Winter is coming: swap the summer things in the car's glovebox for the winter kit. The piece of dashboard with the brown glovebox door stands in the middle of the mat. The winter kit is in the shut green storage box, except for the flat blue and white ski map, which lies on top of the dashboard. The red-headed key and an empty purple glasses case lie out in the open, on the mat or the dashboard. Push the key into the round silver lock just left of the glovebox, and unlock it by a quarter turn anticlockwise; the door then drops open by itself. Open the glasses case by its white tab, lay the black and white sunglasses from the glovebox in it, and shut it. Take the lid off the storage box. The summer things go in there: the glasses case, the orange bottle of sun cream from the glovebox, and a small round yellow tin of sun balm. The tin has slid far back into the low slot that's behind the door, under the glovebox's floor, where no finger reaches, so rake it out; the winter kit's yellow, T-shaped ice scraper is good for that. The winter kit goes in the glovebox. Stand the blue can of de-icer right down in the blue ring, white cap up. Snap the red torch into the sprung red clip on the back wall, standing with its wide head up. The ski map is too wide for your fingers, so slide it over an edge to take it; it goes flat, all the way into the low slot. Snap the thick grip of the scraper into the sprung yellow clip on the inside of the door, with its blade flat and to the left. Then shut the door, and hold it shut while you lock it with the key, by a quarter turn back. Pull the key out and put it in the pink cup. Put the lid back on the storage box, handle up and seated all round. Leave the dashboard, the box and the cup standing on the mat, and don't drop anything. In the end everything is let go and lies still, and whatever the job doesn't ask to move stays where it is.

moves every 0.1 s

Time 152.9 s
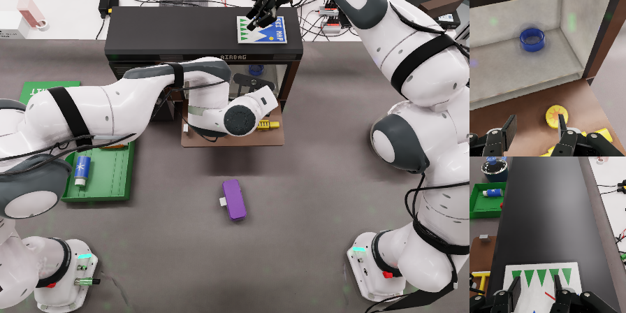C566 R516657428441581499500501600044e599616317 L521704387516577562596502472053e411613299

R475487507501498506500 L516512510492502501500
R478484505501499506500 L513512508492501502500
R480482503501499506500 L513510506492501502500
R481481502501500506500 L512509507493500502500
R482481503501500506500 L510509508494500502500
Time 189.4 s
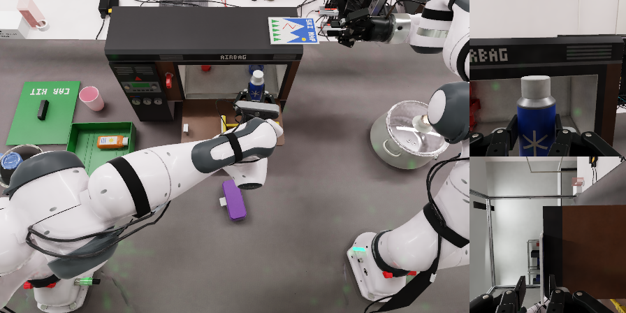C566 R580663430400500497500600500032e630614325 L525690397510509599599501490045e431624278

L520522495
L517521493
L515521492
L515520491
L515521491
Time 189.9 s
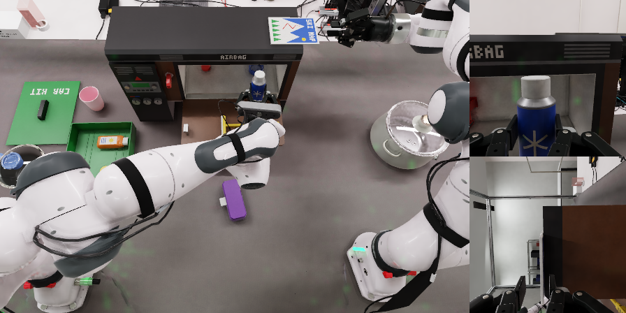C566 R580663430400500497500600500032e630614325 L527691397510509599600500490045e433626278

L514519492
L510515495
L506508497
L502502499
L500497500
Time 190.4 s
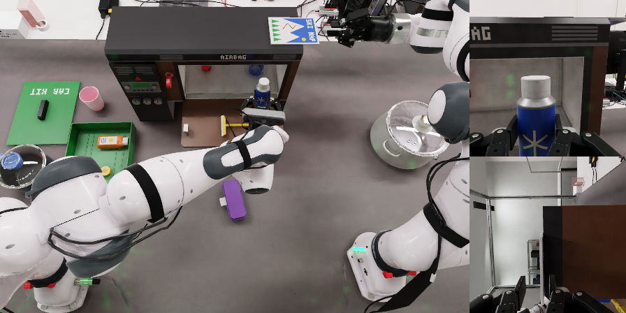C566 R580663430400500497500600500032e630614325 L531697395510509599599501490045e436630278

L498494500
L497495500
L497497499
L497499499
L497500498
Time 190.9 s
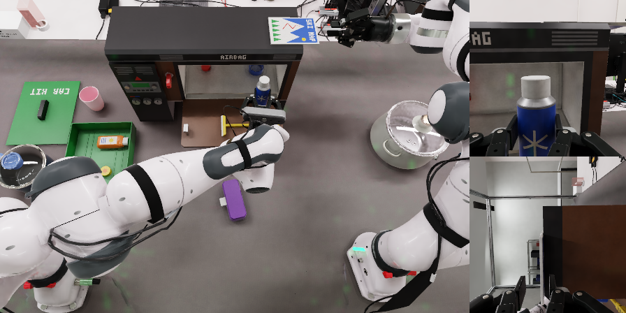C566 R580663430400500497500600500032e630614325 L531695396510508599599500490045e436630278

L497501498
L497501498
L497501499
L497501499
L497500499
L498499499
L498499499
hold
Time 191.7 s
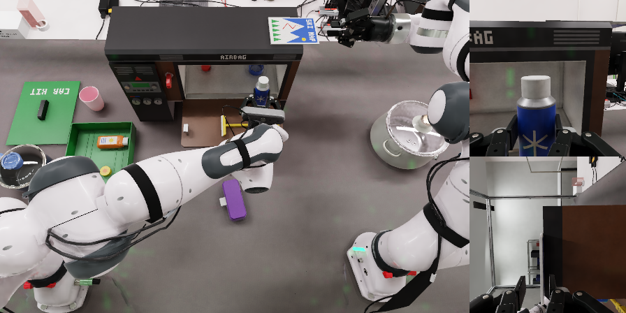C566 R580663430400500497500600500032e630614325 L530696395510509599599500490045e435629277

hold
hold
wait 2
L504501510
L507503519
L507503528
